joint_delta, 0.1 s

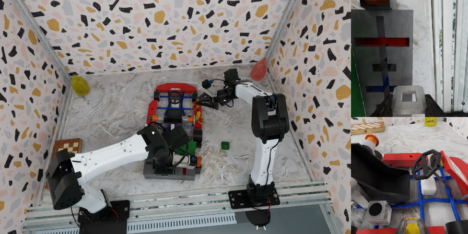R joints 3 120 85 -34 -64 -65, 429 -125 112, 11 90 -41, 99 -13 -2, 14. L joints -64 89 72 -66 6 33, 112 30 129, -3 -16 -99, -99 13 1, 36. Camera -157 17 910, 54 -3 -84, -8 -100 -2

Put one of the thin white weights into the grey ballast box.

R500500500500500500486 L523549523523499532489
